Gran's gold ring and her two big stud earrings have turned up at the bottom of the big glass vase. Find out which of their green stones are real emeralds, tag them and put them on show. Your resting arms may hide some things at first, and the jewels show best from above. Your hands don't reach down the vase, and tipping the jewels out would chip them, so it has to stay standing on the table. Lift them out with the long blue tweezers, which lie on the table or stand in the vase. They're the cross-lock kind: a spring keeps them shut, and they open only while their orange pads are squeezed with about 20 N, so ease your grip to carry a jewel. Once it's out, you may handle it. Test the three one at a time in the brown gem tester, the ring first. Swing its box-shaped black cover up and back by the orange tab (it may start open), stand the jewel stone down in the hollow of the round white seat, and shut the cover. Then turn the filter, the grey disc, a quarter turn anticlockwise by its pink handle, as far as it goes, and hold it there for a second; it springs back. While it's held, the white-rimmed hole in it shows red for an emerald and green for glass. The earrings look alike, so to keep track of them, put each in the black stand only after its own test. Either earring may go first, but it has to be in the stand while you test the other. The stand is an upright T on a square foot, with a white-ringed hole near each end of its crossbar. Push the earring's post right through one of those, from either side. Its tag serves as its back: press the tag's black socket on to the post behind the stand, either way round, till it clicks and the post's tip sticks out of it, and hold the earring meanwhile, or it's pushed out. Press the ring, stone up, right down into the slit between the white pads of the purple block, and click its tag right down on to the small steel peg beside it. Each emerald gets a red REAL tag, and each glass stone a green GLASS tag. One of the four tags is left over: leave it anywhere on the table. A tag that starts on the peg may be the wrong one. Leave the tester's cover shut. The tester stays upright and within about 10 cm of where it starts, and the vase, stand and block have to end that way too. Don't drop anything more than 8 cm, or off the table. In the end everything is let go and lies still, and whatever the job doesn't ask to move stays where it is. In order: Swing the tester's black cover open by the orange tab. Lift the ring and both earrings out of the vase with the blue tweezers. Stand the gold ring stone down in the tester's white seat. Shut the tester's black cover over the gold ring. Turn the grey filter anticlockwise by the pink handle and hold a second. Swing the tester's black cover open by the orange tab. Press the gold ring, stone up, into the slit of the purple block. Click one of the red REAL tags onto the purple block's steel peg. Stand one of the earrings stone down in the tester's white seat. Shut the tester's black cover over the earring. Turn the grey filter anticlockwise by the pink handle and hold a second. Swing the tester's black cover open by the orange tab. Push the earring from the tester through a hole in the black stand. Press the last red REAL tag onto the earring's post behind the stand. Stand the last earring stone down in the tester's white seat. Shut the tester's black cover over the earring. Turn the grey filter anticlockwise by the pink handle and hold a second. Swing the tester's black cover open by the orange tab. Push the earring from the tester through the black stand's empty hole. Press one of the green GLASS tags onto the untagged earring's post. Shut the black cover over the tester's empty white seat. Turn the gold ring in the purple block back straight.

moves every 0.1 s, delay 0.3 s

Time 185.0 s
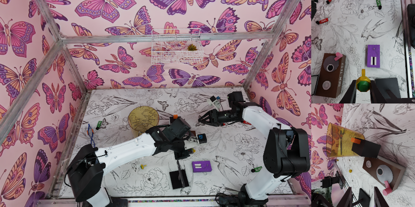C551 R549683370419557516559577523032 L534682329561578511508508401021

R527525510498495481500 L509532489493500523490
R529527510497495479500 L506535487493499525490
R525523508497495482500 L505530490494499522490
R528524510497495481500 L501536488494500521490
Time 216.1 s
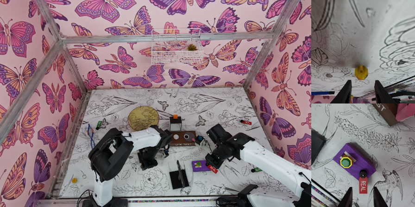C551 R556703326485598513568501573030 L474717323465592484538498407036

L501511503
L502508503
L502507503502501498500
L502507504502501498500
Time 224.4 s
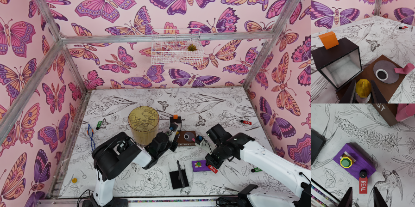C551 R556703326485598513568501573030 L522703364561534571576500435022

L500504499497500502500
L500507500495500504500
L500511500493500506500
L501510501492500506500
L503507502493500505500
L503502502494500503500
L503502502496500502500
L503502502497501501500
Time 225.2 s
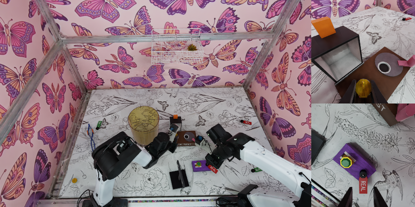C551 R556703326485598513568501573030 L521708363559542569576501435022

L504500502
L505500502
L505501502
L505502502
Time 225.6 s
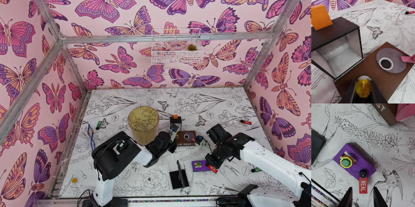C551 R556703326485598513568501573030 L520710363557547567576501435022

L505501502
L505500502
L505500502
L505500502
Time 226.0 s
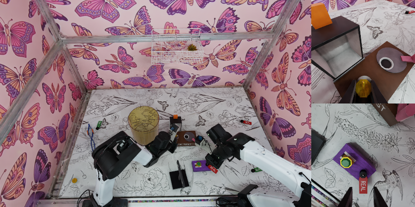C551 R556703326485598513568501573030 L520710363557547567576500435022

L504500502
L502500501
hold
hold
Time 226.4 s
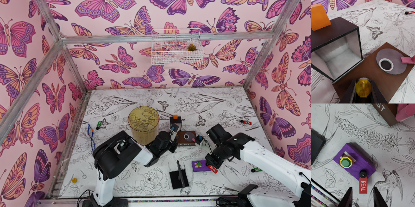C551 R556703326485598513568501573030 L521710364558547567576500435022

hold
L500500500500500500515
L500500500500500500515
L498497498500500500510
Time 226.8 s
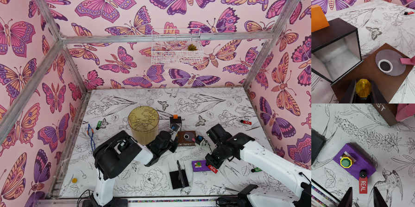C551 R556703326485598513568501573030 L521710364558547566575500434022

L495495495
L490486488
L484478482
L482470479
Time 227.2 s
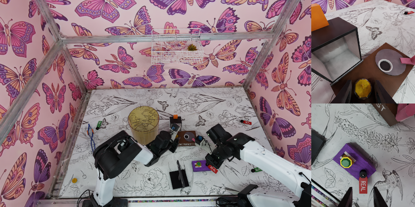C551 R556703326485598513568501573030 L521710364558547566575500434036

L484469481
L489481486
L492495490
L494502492
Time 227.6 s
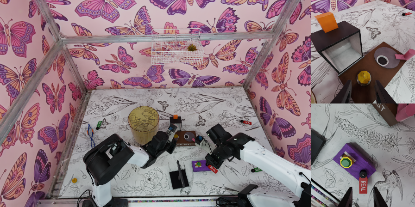C551 R556703326485598513568501573030 L517704360558547566576499434036

L495503493
L496501493
L496499494
L498497495
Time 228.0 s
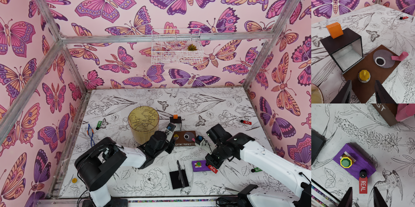C551 R556703326485598513568501573030 L516702359558547566576499435036

L500494497
L501495499
hold
hold
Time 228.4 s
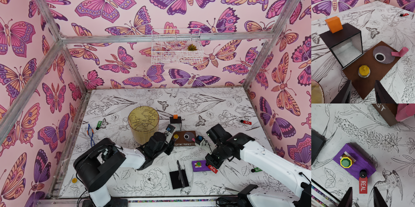C551 R556703326485598513568501573030 L515702357558548566575499434036

hold
hold
hold
R500499505501499501494 L496498497
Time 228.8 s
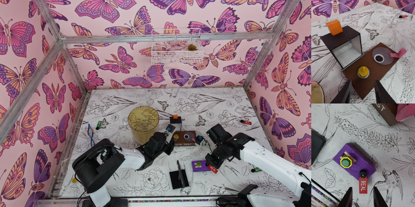C551 R556703326485598513568501573030 L515701357558547566575499434036

R500497509501498502494 L491496493
R500494520503496504488 L481490486
R498492530504494506488 L473484481
R496492527504493506488 L476486484
R493491531504490508491 L475489484
R492489536504488510493 L472493483498499503500
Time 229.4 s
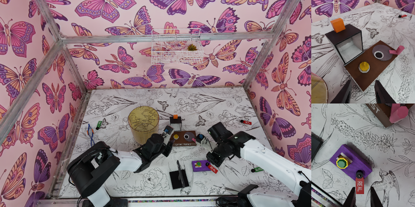C551 R558701330484598515569500573015 L510699353558546567575499434036

R493488540505488511495 L468497481497499504500
R492487542506486512500 L469494481497500503500
R491487541506485512500 L470496483497500504500
R490487542506485512500 L471500482496501505500
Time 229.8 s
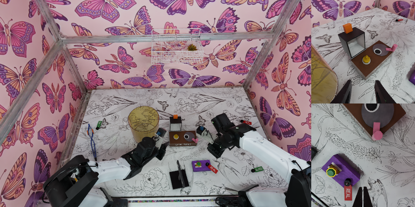C551 R558699339479596516566502575001 L504693347559544568576499435036

R486487543506485513500 L477504484496502505500
R483488542507484514500 L482508487496502505500
R482489537506485513500 L487511489496502505500
R476491535506486514500 L492512493496502505500
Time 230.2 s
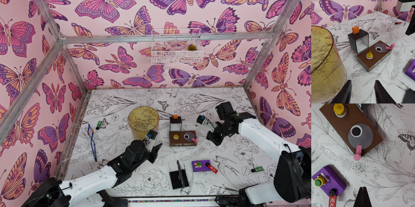C551 R557695355468593519557504582000 L494686342558542569577498436036

R471492534506486514500 L496509496497502504500
R470493531506487514500 L498508499498502503500
R466495529506487513500 L499506500498501503500
R461495527506487514500 L499505500
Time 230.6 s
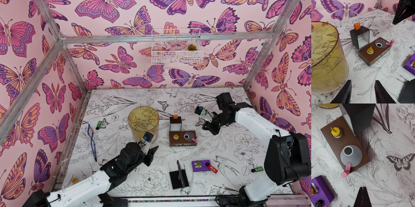C551 R553693366458589519548504587000 L491687339558545568577499436036

R459495527506487514500 L499505500
R455496527506486514500 L499503501
R457496525506487513500 L500502501
R460496522505488513500
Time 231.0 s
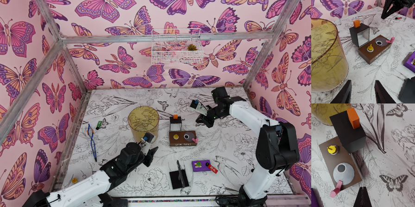C551 R544692377446582519539504592000 L491688339557547567576499436036

R469497515504490511500
R473497512503491510500 L501497501
R476498510503492509500 L501497501
R477498509503492508500 L501497501
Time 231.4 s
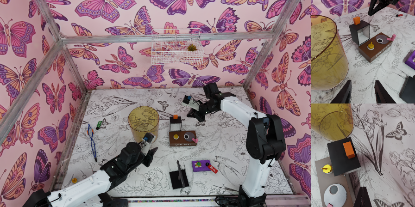C551 R534692385438576518530502595000 L490689339557548567576500435036

R479499507502493507500 L501497501
R481499505501493507500 L501497501
R484500504501494506500 L501497501
R485501503501494506500 L501497501
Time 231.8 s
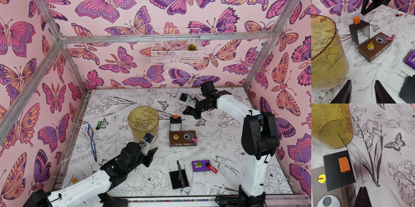C551 R530692389434573517527501596000 L490689339557548566576500435036

R485501503501494506500 L501497501
R484501504501494506500
R485501503501494505500
R487501501501495505500
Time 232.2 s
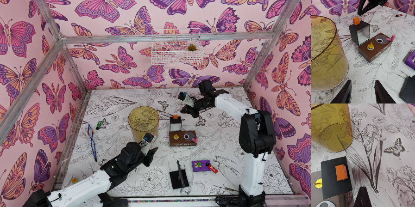C551 R527691390432571517525501597000 L490689339557548567576500435036

R490501499501495504500
R491501498500496504500
R492501498500496504500
R492501498500496504500
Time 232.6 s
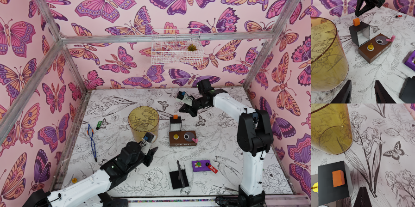C551 R525691392430570516523500597000 L491688339557548567576500435036

R493502498500496503500
R495501499500497502500
R497500500
hold
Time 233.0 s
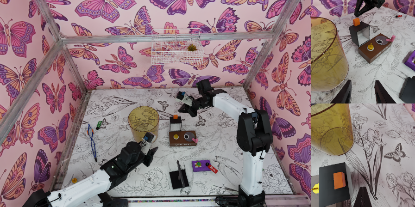C551 R524692392428568514521501598000 L491688339557548567576500435036

hold
hold
hold
R498503500
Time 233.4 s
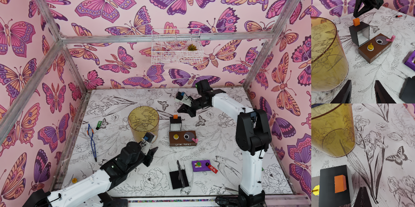C551 R523691391427567513519501598000 L491688339557548567576500435036

R495506500
R490510499
R486515499
R489512495
R495509491498503499500
R501503484497504498500
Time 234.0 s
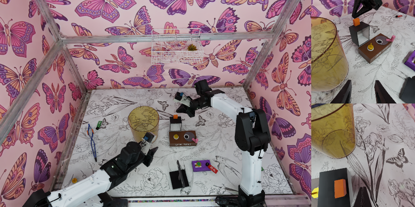C551 R520692392426566513517499599000 L491688339557548567576500435036

R504494480498504498500
R505481475500504498500
R505478468500503498500
R505481464499503498500
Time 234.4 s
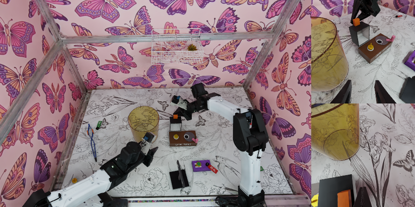C551 R517695388426566512517501599000 L491688339557548567576500435036

R504485463499503498500
R504491463499503498500
R504495463499504499500
R504501463499504499500
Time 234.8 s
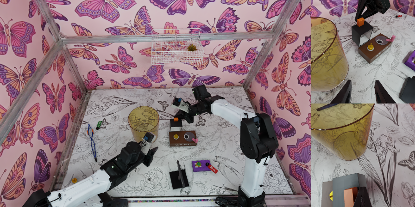C551 R518690380426566512516501599000 L491688339557548567576500435036

R504504465500504499500
R504509468500504498500
R505512470501504498500
R505516473501505498500
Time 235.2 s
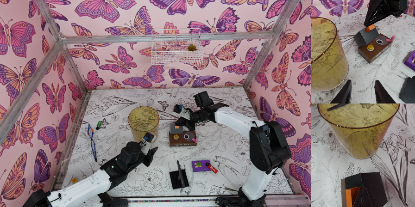C551 R518689368426567511516502599000 L491688339557548567576500435036

R505519476501505498500
R505518482501505499500
R505516488502505499500
R505510494502505499500
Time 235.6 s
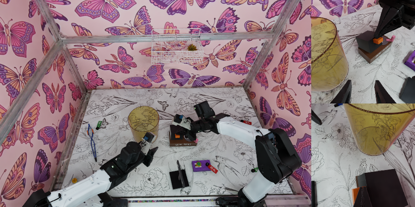C551 R518695355426567510515503599000 L491688339557548567576500435036

R505505497503505499500
R507491500503504499500
R511482500503504499500
R512477499502504498500
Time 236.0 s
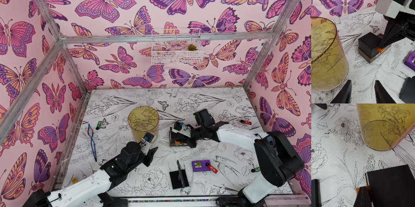C551 R518700351426567509516504599000 L491688339557548567576500435036

R512476499501504498500
R510483501501504498500
R509491501500504498500
R509497501500504498500
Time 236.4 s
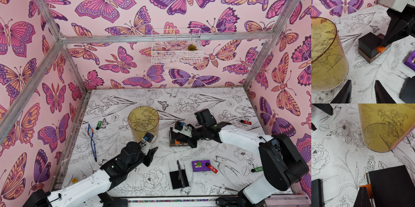C551 R518695350426566511516502599000 L491688339557548567576500435036

R509497502500504498500
R509496503501504498500
R509496503501504498500
R507497503501503498500
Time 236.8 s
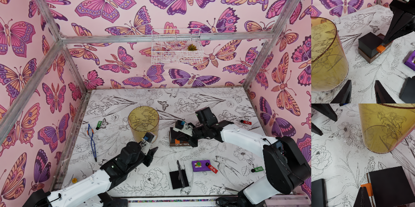C551 R519694350426566510516502599000 L491688339557548567576500435036

R505498502
R503501501
hold
hold
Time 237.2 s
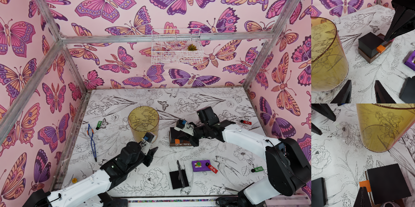C551 R520693350427567513518501598000 L491688339557548567576500435036

hold
hold
R500498500500502500510
R501498500500503500510
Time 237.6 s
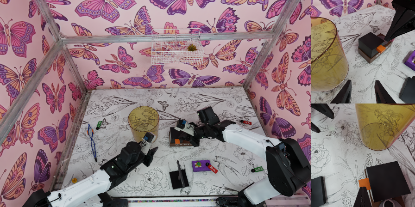C551 R521693351428568513519501598000 L491688339557548567576500435036

R503497500498508500508
R504497500497512499500
R506499499495517498500
R508500498493521498500
R508501498492524498500
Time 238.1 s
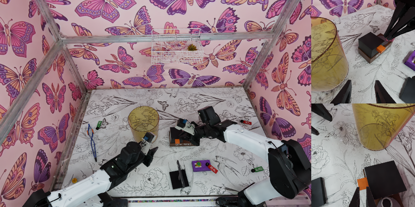C551 R522691351429568516523501597009 L491688339557548567576500435036

R509501499492526498500
R509501500492527497500
R511502500492528497500
R512503499491529497500
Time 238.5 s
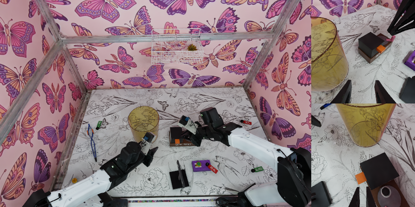C551 R525688351435571529545505589009 L491688339557548567576500435036

R514504498491529496500
R514504498490529496500
R514503499491529496500
R514502501492529497500
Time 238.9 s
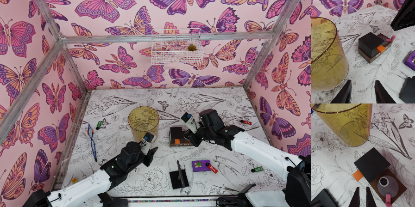C551 R527686352446574540566508575009 L491688339557548567576500435036

R513500502493530497500
R513504502494530497500
R513508502494530497500
R514516502494530496500
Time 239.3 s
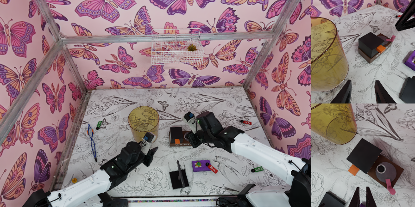C551 R531687350458579544582511557009 L491688339557548567576500435036

R514522502493530496500
R514525502493529496500
R514524502494529496500
R513523502495529496500
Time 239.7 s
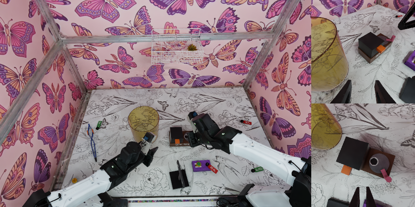C551 R534689350475584549595511529009 L491688339557548567576500435036

R512522502495529496500
R513523501495529495500
R514523501495529495500
R511517500497521496500
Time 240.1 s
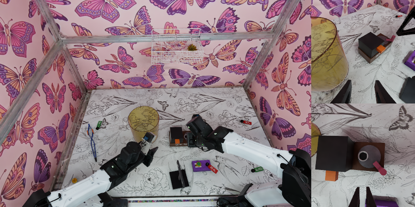C551 R538695350489587547599510505009 L491688339557548567576500435036

R510515499497519496500
R509513499498517495500
R508514499498516495500
R508514498498512495500
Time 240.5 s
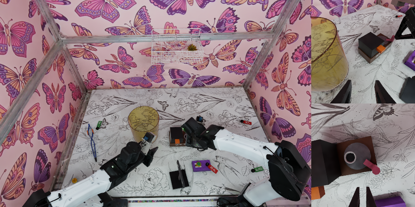C551 R541701350502590543598507481009 L491688339557548567576500435036

R509513497498511495500
R508512498498511495500
R508513499498512494500
R507510499498509494500
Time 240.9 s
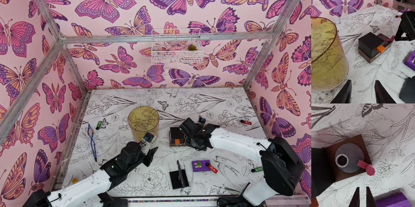C551 R542704350509591540594506467009 L491688339557548567576500435036

R507509498498507494500
R507508498499506495500
R507508498499505495500
R507508499499503495500
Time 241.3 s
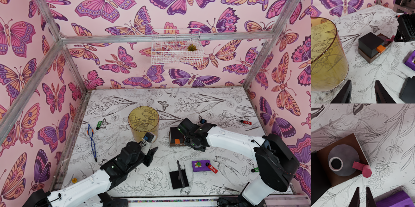C551 R543706350513592536590504457009 L491688339557548567576500435036

R506507499500502494500
R505506499500501494500
R505506499500501494500
R505506499499501495500
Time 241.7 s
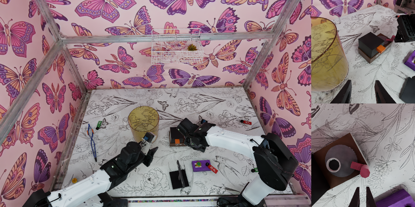C551 R543706350514592535589504455009 L491688339557548567576500435036

R504505499499500495500
R502502499
hold
hold
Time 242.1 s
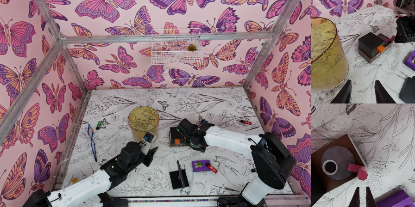C551 R544708350517592535589501453009 L491688339557548567576500435036

hold
hold
hold
hold
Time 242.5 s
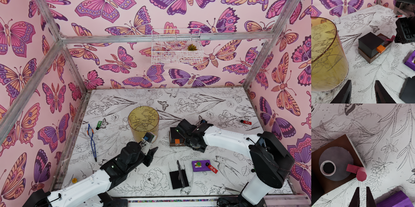C551 R545708350519592535589499454009 L491688339557548567576500435036

R500502502
R501503504
R504505509500498501500
R506507513501497501500
R508506516501492501500
R510506516500488501500
R510506515499484500500
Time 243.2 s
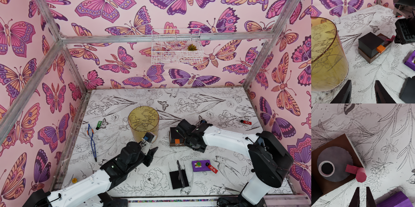C551 R545708350520592535589499454009 L491688339557548567576500435036

R508505516499481501500
R505503516500479501500
R504502517500477502500
R502500516500475502500
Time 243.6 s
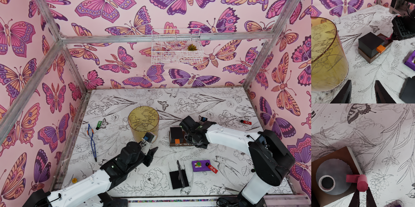C551 R548710356517591537593498464009 L491688339557548567576500435036

R501499515501473502500
R499498513501471502500
R499498512502470502500
R497497513502469503500
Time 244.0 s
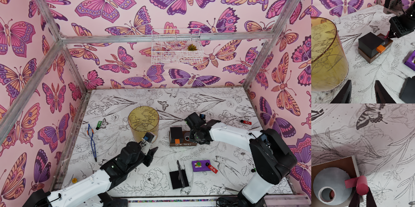C551 R550711361509592538599497483009 L491688339557548567576500435036

R497497512502469503500
R496496513503469503500
R495496512503469503500
R493497513503469503500
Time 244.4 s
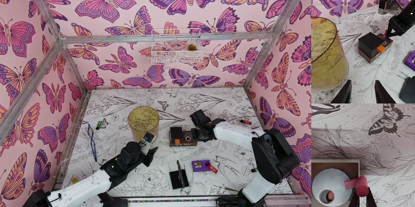C551 R550711363500593537600498506009 L491688339557548567576500435036

R492497514504469503500
R492496513504476503500
R490496514504476504500
R489496514504475504500
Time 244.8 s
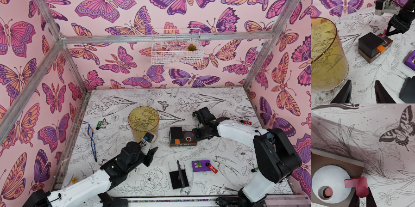C551 R550712365490593534595499532009 L491688339557548567576500435036

R490496513503479504500
R490496510503482504500
R491496508503484505500
R491497507502487505500
